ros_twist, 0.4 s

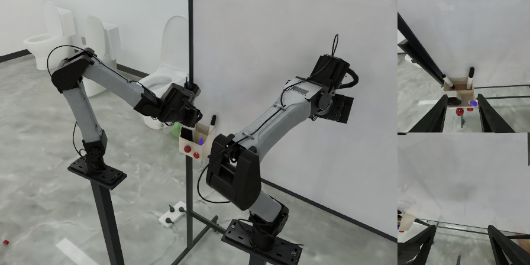R 272 -357 1267, 86 -3 -51, -1 -100 3, 92. L 309 82 1098, 90 -9 -43, -14 -99 -9, 53. Camera -575 -426 1695, 73 40 -56, 49 -87 1

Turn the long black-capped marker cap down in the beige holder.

right_twist: {linear: {x: 0.000, y: 0.000, z: 0.000}, angular: {x: 0.00, y: 0.00, z: 0.00}}
right_gripper: {position: 0.092}
left_twist: {linear: {x: 0.019, y: -0.048, z: -0.038}, angular: {x: 0.02, y: -0.12, z: -0.04}}
left_gripper: {position: 0.052}
